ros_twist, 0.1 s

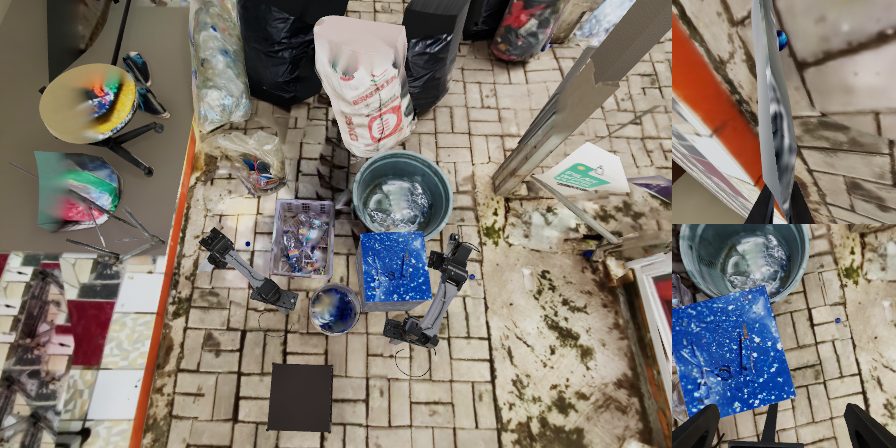R 271 -349 305, 48 1 -88, 3 -100 1, 92. L 107 710 -206, -18 49 -85, -21 -86 -46, 12. Camera -233 -45 1748, 35 9 -93, 26 -97 0

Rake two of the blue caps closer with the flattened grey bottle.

right_twist: {linear: {x: 0.000, y: 0.000, z: 0.000}, angular: {x: 0.00, y: 0.00, z: 0.00}}
right_gripper: {position: 0.092}
left_twist: {linear: {x: -0.029, y: -0.097, z: -0.002}, angular: {x: 0.00, y: 0.00, z: 0.00}}
left_gripper: {position: 0.000}
